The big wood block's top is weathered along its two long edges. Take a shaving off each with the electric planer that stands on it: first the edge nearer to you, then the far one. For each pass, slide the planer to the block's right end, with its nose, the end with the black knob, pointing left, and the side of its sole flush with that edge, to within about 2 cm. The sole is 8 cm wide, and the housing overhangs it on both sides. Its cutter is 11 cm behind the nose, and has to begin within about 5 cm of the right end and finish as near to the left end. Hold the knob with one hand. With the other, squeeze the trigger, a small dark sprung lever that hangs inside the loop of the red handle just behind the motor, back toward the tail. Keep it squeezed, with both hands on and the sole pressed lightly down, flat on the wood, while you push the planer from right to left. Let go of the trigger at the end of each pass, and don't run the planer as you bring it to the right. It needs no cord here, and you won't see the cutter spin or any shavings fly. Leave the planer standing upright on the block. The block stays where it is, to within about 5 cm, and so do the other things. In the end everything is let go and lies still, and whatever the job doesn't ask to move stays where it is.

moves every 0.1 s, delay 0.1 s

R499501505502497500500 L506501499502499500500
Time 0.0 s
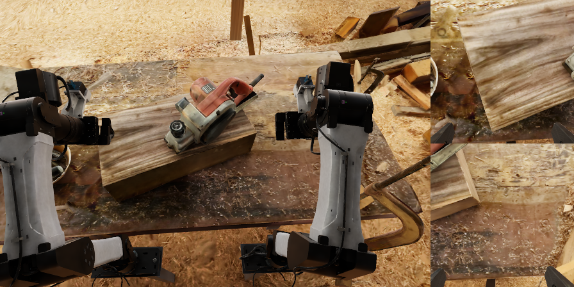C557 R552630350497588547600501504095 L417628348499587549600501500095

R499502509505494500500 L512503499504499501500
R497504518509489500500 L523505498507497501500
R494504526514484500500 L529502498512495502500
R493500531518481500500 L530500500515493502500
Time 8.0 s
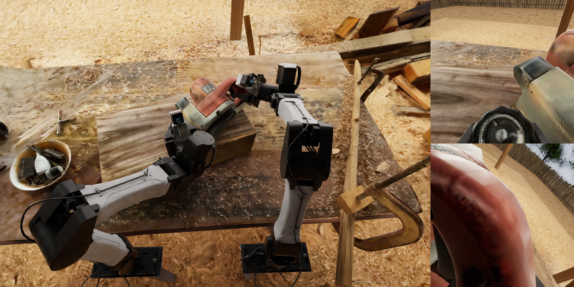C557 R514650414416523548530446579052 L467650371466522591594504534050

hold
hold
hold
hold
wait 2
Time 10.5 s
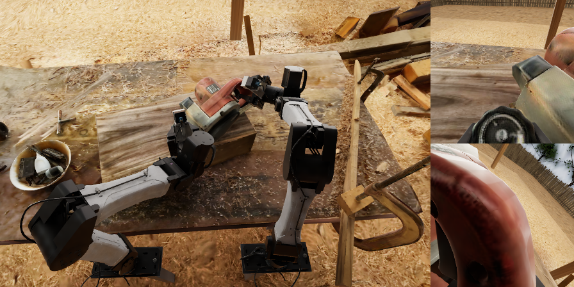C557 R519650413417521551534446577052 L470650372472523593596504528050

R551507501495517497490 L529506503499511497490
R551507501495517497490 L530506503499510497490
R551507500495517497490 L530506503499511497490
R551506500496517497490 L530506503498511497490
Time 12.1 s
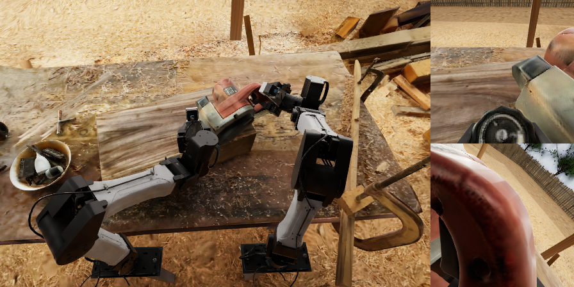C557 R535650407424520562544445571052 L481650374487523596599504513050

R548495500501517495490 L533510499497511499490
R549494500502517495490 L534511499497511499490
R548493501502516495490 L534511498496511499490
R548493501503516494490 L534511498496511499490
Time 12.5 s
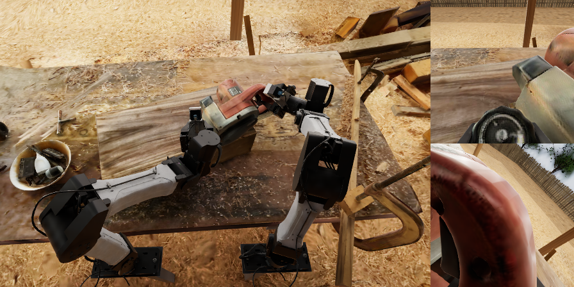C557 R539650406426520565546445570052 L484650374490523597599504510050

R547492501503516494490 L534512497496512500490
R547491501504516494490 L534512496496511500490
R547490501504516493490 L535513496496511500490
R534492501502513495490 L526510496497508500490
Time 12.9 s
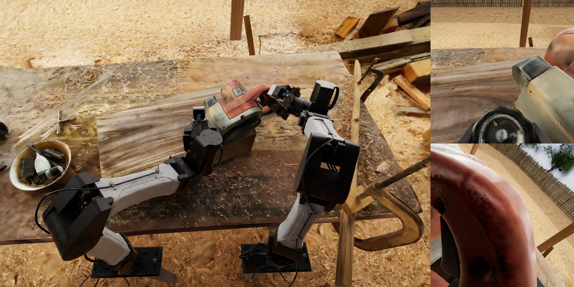C557 R542651405428520566548445568052 L486650375492523597600504507050

R523494501501510496490 L517508496498505500490
R514495501500508497490 L511507496498503500490
R514495501500507497490 L511507496498502500490
R510496501499506498490 L507506496498501500490
R507497501498506498490 L505505497499500500490
R504498501498505498490 L503504497499499501490
R501498500497504499490 L501503497499498501490
R499499500497503499490 L499503497
R498499500497503500490 L497502497500496501490
R495500499496502500490 L495501497500496501490
R495500499496502500490 L495501497500496501490
R495500499496502500490 L496501497500496501490
R495500499496502500490 L495501497500496501490
R495500499496502500490 L495501497500496501490
R495500499496502500490 L496501497500496501490
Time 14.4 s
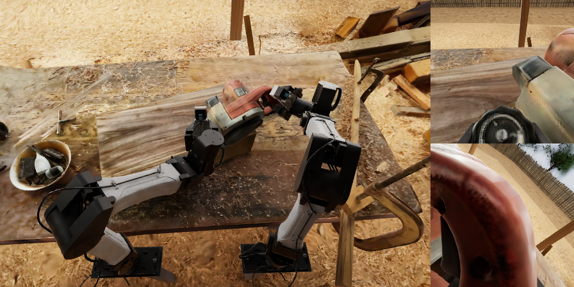C557 R543651404429520567548445568052 L487650375493523597600503506050

R495500499496502500490 L496501497500496501490
R495500500497501501490 L496501497500496501490
R496500501497501501490 L496501497500496501490
R496499501 L497501497500497501490
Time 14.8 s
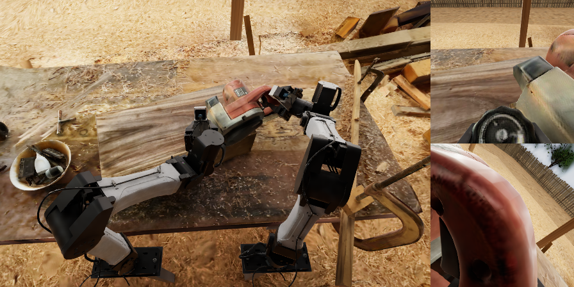C557 R543651404430522568548445568052 L487650375492523597600503507050

R496499501 L497501497500497501490
R496499501 L497501497500497501490
R496499501 L497501498
R496499502 L497501498
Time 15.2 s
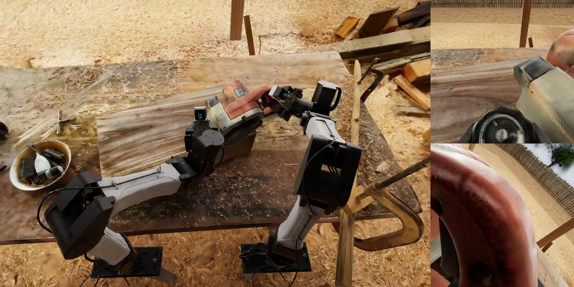C557 R543651404430522568548445568052 L487650375492523597600503508050

R496499502 L497501498
R496499502 L497501498
R496499502 L497501498
R496499502 L498501498
R496499502 L497501498
R511496504501505500490 L507505498498502500490
R526493506503510498490 L516509497497507500490
R529492507504511497490 L518510497496509500490
R531490507506511496490 L520512496496510500490
R533490507506512496490 L522512496496510500490
R535490506506513496490 L525512496496511500490
R538489506506513495490 L528512496496512500490
R541489505507513495490 L531512496496512500490
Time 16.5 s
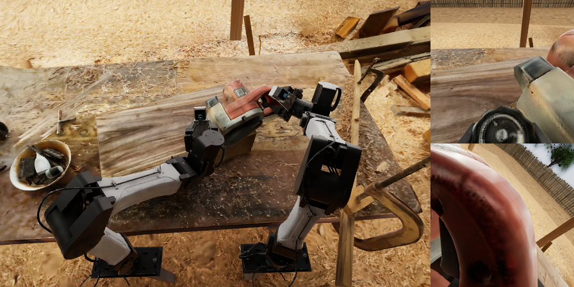C557 R543651403430522568549445568052 L487650375492523597600503508050

R544488504507514495490 L534513495495513500490
R547487503507514494490 L537513495495514500490
R550487502508515494490 L539513495495514501490
R551486503508515493490 L541514495496515501490
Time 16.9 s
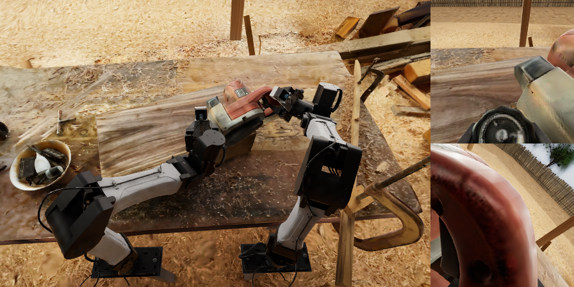C557 R544651403431522569549445567052 L488650375492523597600503507050

R552485503509515493490 L542514495496515501490
R551485503509514493490 L542514495496515501490
R552484504509514492490 L542515495495515501490
R552483504510514492490 L542515494495516501490
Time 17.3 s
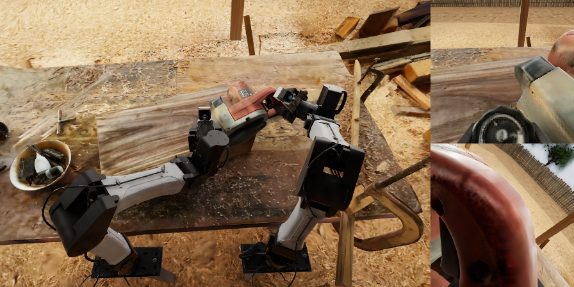C557 R548651402432522570550445566052 L490650375493523597600503506050

R552482504510514491490 L542516494495516501490
R552482504511514491490 L543516494495516501490
R553481505511514490490 L544516494495516501490
R554480505512514490490 L544516494495516501490
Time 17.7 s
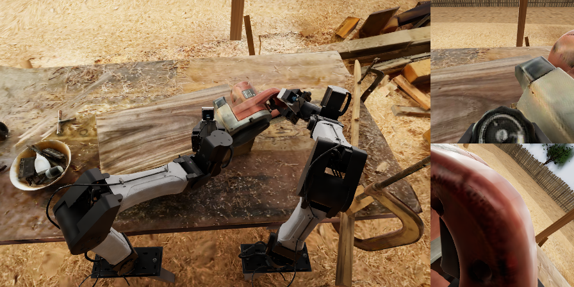C557 R551651401433522571551445566052 L493650374494523597600503505050

R554479506512514489490 L544516494495516501490
R554478507513514488490 L543516494495515501490
R554478508513514487490 L543516495495515501490
R555477510514513487490 L543516495495515501490
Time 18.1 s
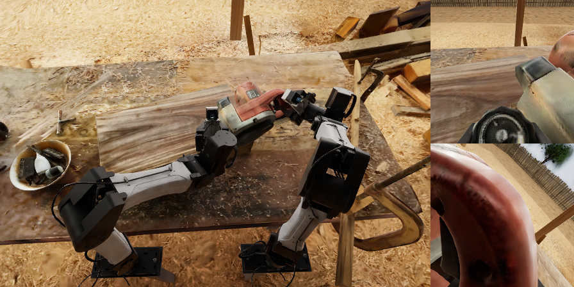C557 R554651400434521572552445565052 L496650375495523597600503504050

R554476511514513486490 L543516496496515501490
R553475512515512486490 L543516496496514501490
R552474514516511486490 L542516497496514501490
R551473515517510485490 L542516498496513501490
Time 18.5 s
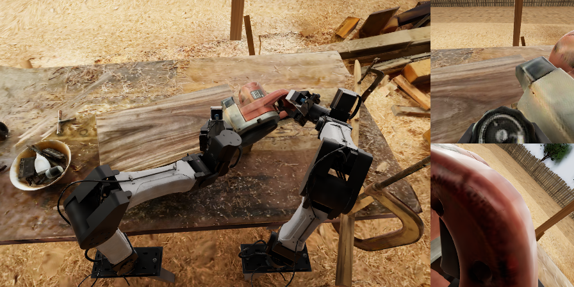C557 R558651399435522573553445564052 L499650375496523597600503503050

R550472516517509485490 L541516498496513501490
R549471516518509484490 L540517499496513501490
R549470516518509484490 L540517499495513501490
R548470516519508484490 L541517500495513501490
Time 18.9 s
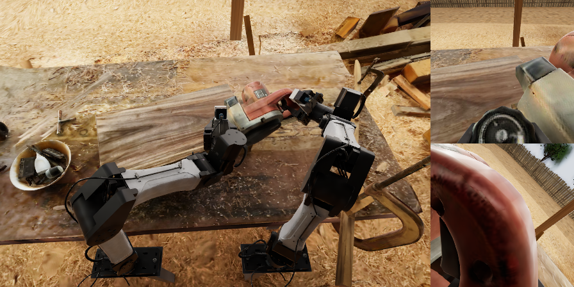C557 R560651400435522573553445564052 L502650376496523597600503504050

R549469516519508484490 L542518500495513501490
R548468515519508483490 L542518500495514501490
R548468515519508483490 L542519499495514501490
R548468515519507483490 L542519499495514501490
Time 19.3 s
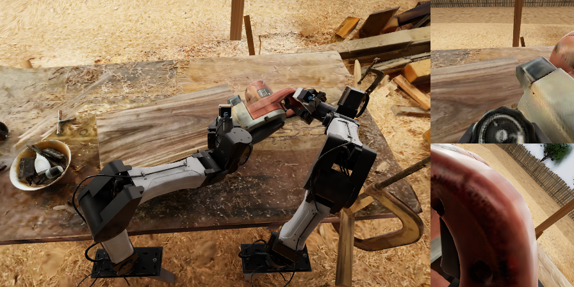C557 R563651402435522573553445564052 L505650377495523597600504504050

R537474510516506486490 L533516498496512500490
R528478506513504489490 L525513497497510500490
R521482503511503491490 L518511496498509500490
R521482503511503491490 L518511496498509500490
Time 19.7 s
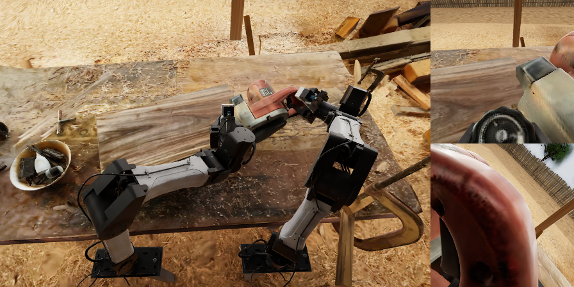C557 R565651402435522573553445564052 L506650377495523597600504504050

R517485502509503493490 L515510495498508500490
R514487501508502494490 L513509495498507500490
R512489500507502495490 L511508495499506500490
R511491498506501496490 L509507495499506500490
R509492497505501497490 L507506495499505500490
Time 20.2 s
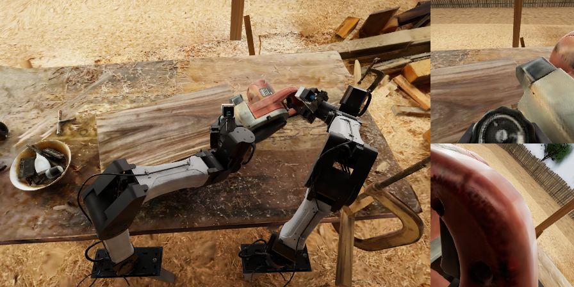C557 R565651402435522573553445564052 L506650377495522597600504504050

R507494496504501498490 L505505495499504500490
R505496495503500498490 L504504495499503500490
R504496495502500499490 L504504495499503500490
R504496496 L504504495499503500490
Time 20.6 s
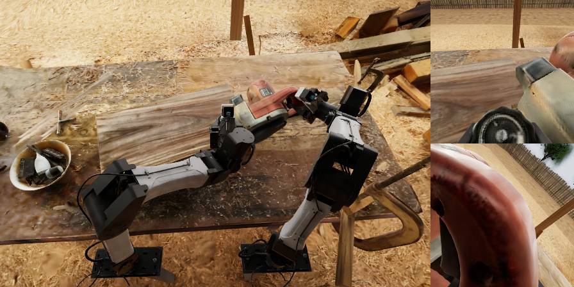C557 R565651402435523573553445564052 L506650377495522597600504504050

R504496496 L504504495499503500490
R504496496 L504504495499503500490
R504496496 L504504495499503500490
R504496496 L504504495499503500490
R504496496 L504504495499503500490
R504496496 L504504495499503500490
R504496497503499499490 L504504495499503500490
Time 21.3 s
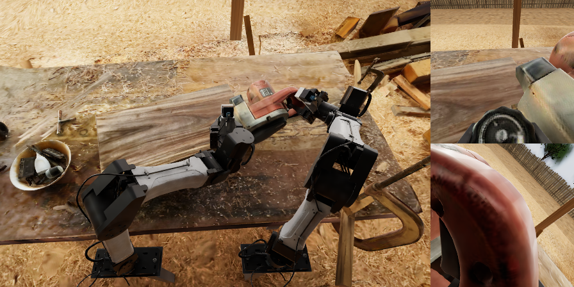C557 R565651402436523573553445564052 L506650377496522597600504504050

R503496498503499499490 L504504496499503500490
R501496498503498499490 L504504496
R501496499503498499490 L504504496
R501496499503498500490 L504504496
R501496499503498500490 L504504496
R501496499503498500490 L504504496
R501496499503498500490 L504504496
R501496499 L504504496
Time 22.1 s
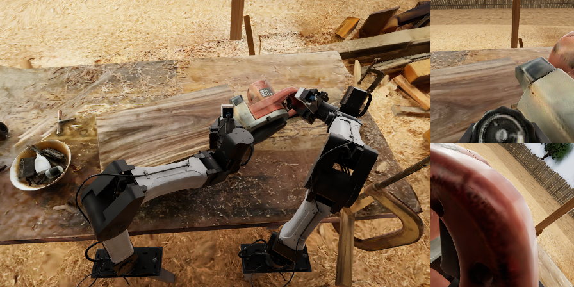C557 R565651401436523573553445564052 L506650377496522597600504503050

R501496499 L504504497
R501496500 L504504497
R501496500 L504504498
R501496500 L503504498
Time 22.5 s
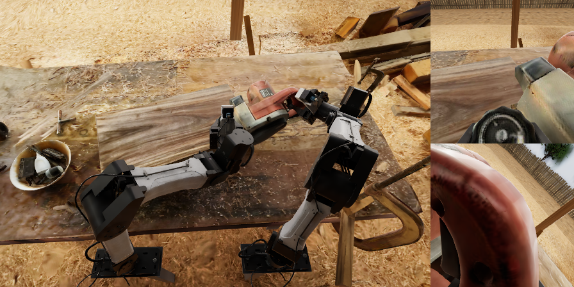C557 R565651401435523573553444564052 L506650376497522598600504502050

R500497501 L503504498
R500497501 L502503499
R500497501 L502503500
R500497501 L502503500
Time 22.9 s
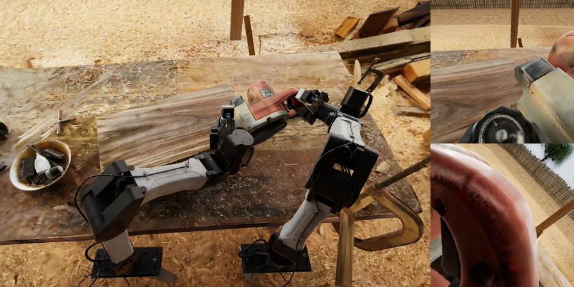C557 R565651401435523572552444564052 L507651376497522598600504502050

R500497501 L502503500
R500497501 L502503500
R500497501 L502503500
R500497501 L502503500
R500497501 L502503500
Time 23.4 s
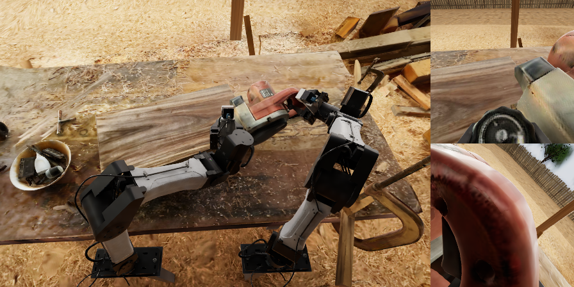C557 R565651401434522572552444564051 L507651376497522598600504502050

R500497501 L502503500
R501497501 L502503500
R502500501499501501529 L501502500
R502503501497502503529 L500502500
R503506502495503504525 L500502500500500500490
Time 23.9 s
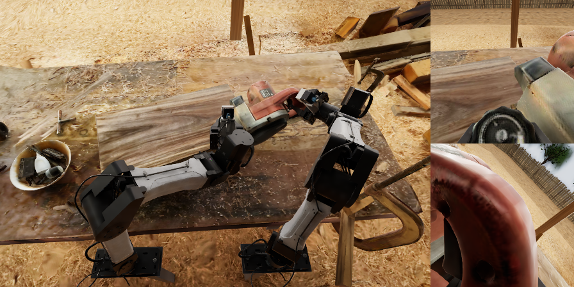C557 R565649400432519571551442564066 L507651376497522598600504502050

R504516505490507502500
R502519507489508501500
R501520507489508501500
R501520507489508500500
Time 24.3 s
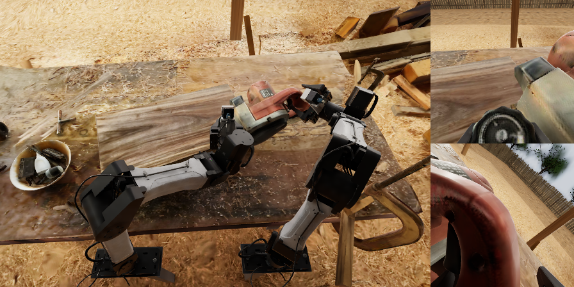C557 R566647399430515570551441563079 L507651376497522598600504502050

R501521507489508500500
R501522507488508500500
R501522507488508500500
R501521507489508500500
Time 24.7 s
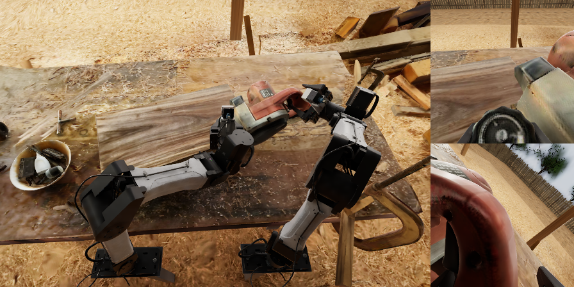C557 R566647399431515570552443563079 L507651376497522598600504502050

R503519507491507499500
R506516506494507498500
R509513504495507497500
R509511504497506497500
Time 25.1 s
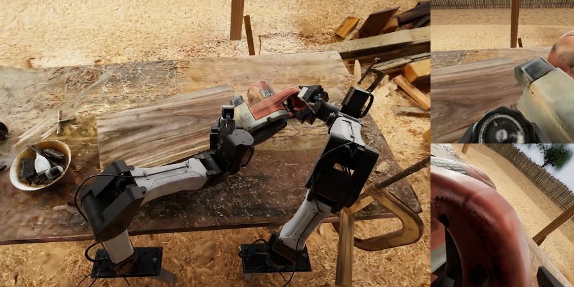C557 R564650400432519571554448566079 L507651376497522598600504502050

R508507503498504497500
R505504502500502498500
R504502501
R502500501
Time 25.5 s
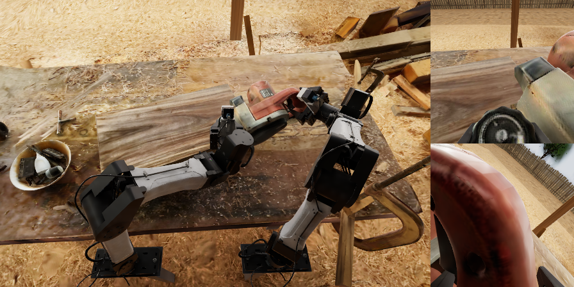C557 R565652401435522573556449565079 L507651376497522598600504502050

hold
hold
R494501498
R489502495
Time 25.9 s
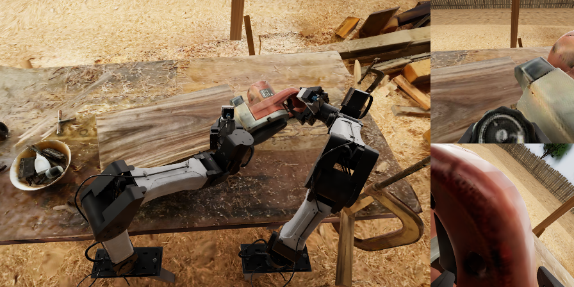C557 R566652401435522573555448565079 L507651376497522598600504502050

R488503494
R489498492
R488496492
R488492492497500502500
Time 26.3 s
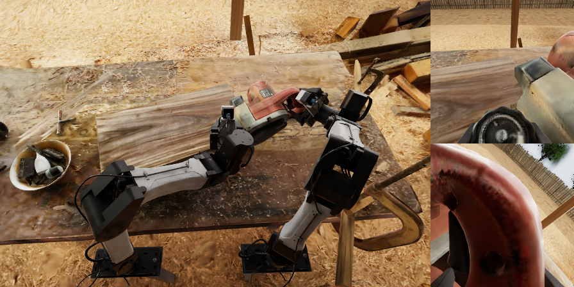C557 R565652400436521574555445563079 L507651376497522598600504502050

R487488492497500502500
R490487494
R494487496
R496488497
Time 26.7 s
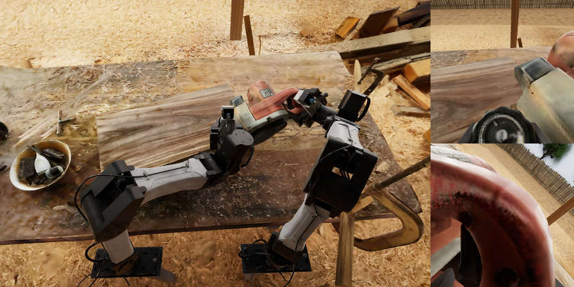C557 R563651399436522573555447565079 L507651376497522598600504502050

R496488498
R496487498
R497487499
R497487499
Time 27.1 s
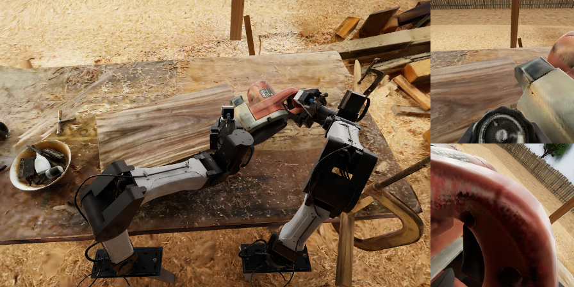C557 R563652398436523573556448565079 L507651376497522598600504502050

R496487499
R497487499
R497488499
R499492500
R500497501
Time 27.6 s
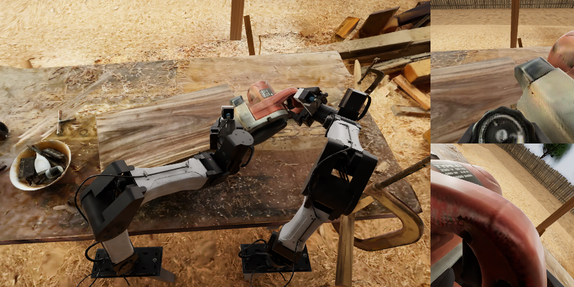C557 R562649398436522573556448565079 L507651376497522598600504502050

hold
hold
hold
R500501500500500500495
R500502500500500500495
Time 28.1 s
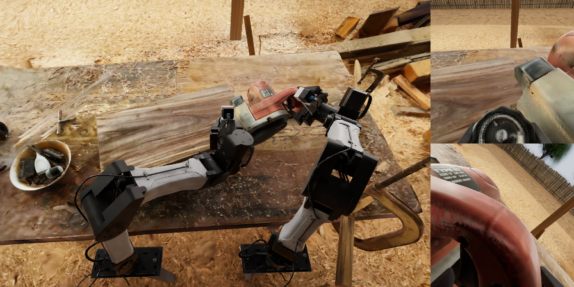C557 R562648398436522573556448565078 L507651376497522598600504502050

R500502500500500500491
R500502500500500500491
R500502500500500500491
R500501500500500500491
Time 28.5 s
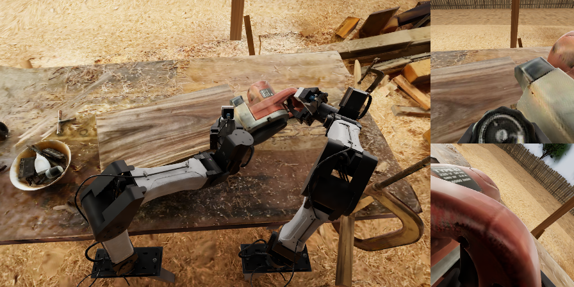C557 R562648398436522573556448565066 L507651376497522598600504502050

R500501500500500500491
R499502500500500501491
R498502499499499502491
R498503498498499502491
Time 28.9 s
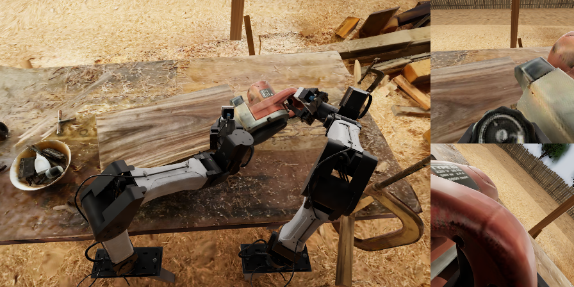C557 R563648399437522574555445563059 L507651376497522598600504502050

R498502498498499502495
R498502498498499502495
R498502498498499502495
R498502498498499502506
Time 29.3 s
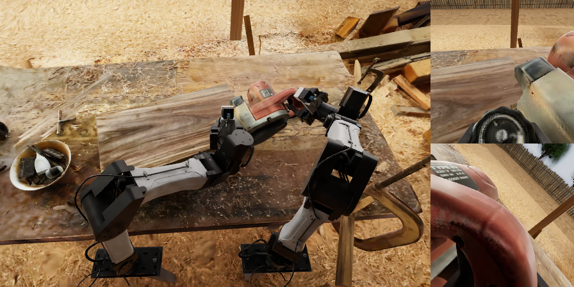C557 R563648399437522574555445563058 L507651376497522598600504502050

R498502498
R498502498
R498502498
R498502498
R498502499
R498501499
R498502499
R498502499
R498501499
R498501499
R498501499
R499501499
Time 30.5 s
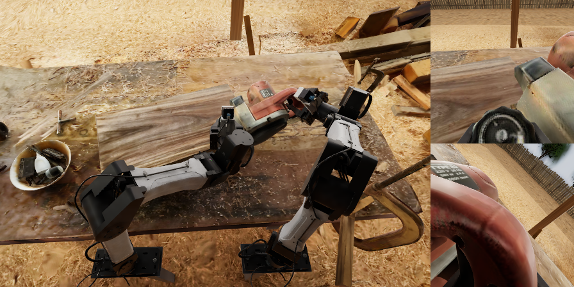C557 R563648399437522574555445563059 L507651376497522598600504502050

R498501499
R492500497499497503500 L492506500499497504490
R486499496499494504500 L484510500498494507490
R480498494499492506500 L477514500497491510490
R474497493498489507500 L470518500496489513490
R472496492498488507500 L468520500496488514490
R469496492498487508500 L465524500495487516490
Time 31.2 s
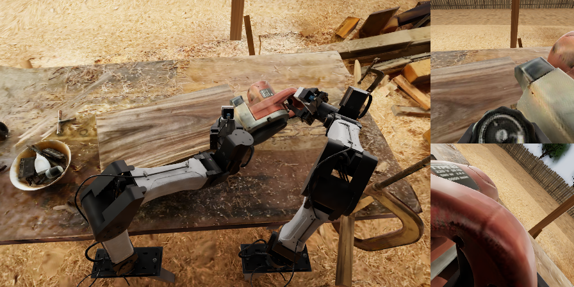C557 R563648399437523574555446564059 L507651376497522598600504502050

R466496491498486509500 L463524500495486516490
R463495490499485510500 L461524500495486517490
R461495489499485509500 L460524499495486517490
R460496488499486509500 L459523498495487517490
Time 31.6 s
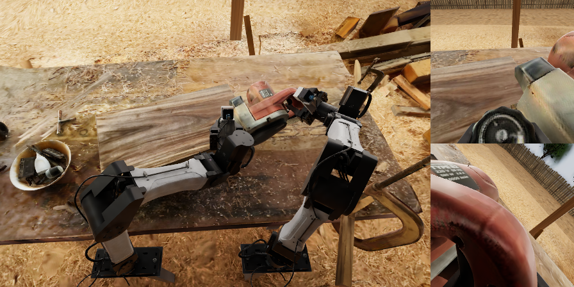C557 R562648398436523573554446564059 L506651376496522598600504503050

R459496487499486509500 L457523498495487517490
R459496486498487509500 L456523498495487517490
R459496485498488508500 L455522499495487517490
R459496485497489508500 L454522499495487517490
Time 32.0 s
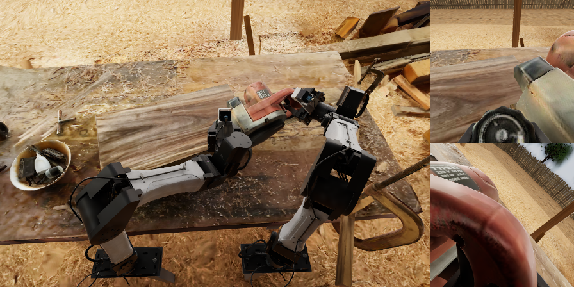C557 R559648398434522572553446565059 L504651374496522597600503504050

R460497485497489508500 L454522500495487517490
R460497485497489508500 L455521500495487517490
R461497486497489507500 L455521501495487517490
R461497486497490507500 L454520502496487517490
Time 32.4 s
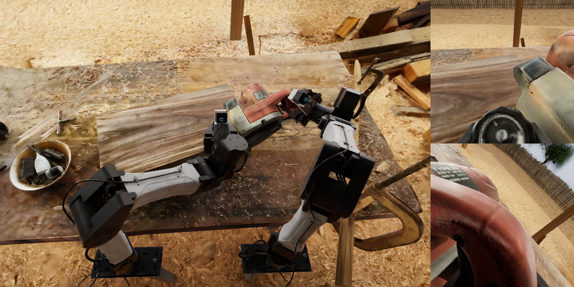C557 R557648397433521571552446565059 L502651372495522597600503504050

R461497486497490507500 L454520502496487517490
R461497485497490507500 L453520502496486516490
R461497486497490507500 L454519503496486516490
R461497486497490506500 L454519503495486516490
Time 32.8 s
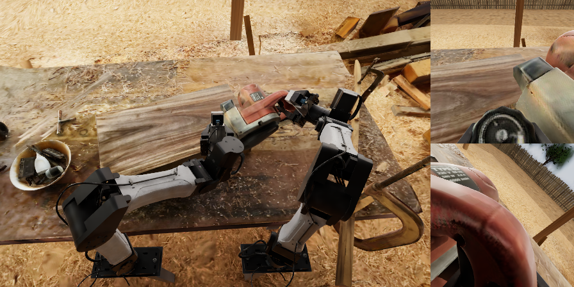C557 R554648396432521571552446566059 L499651371495521598600503504050

R461497486497490506500 L453519503495486516490
R461497486496490506500 L453518503495487516490
R460497486497490506500 L453518503496487516490
R461498485497491506500 L453518503496487516490
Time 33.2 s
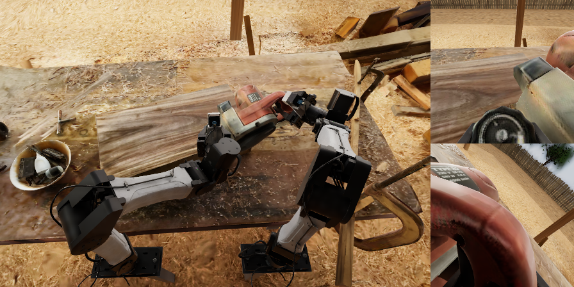C557 R551648395432521570552446566059 L497651370495522597600503505050

R461497485497491506500 L453517503496487516490
R462497486497491506500 L454517503496486516490
R462497486497490506500 L454516503496486515490
R462497486497490506500 L454516503496487515490
